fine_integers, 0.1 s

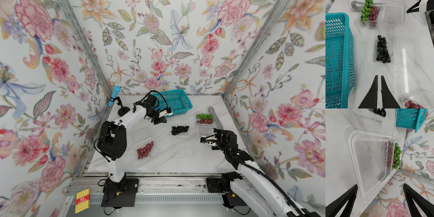R 271 -293 106, 76 -6 -65, 65 -5 76, 92. L 369 40 140, 5 -67 -74, -100 -8 1, 6. Camera -58 59 797, 64 0 -77, 0 -100 0
27085,-29289,10625,17646,16321,7518,9219,36918,4008,14028,18811,-17195,7073,646

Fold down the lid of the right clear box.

26944,-29366,7563,17767,16498,7252,9362,36917,4008,14027,18811,-17195,7073,708
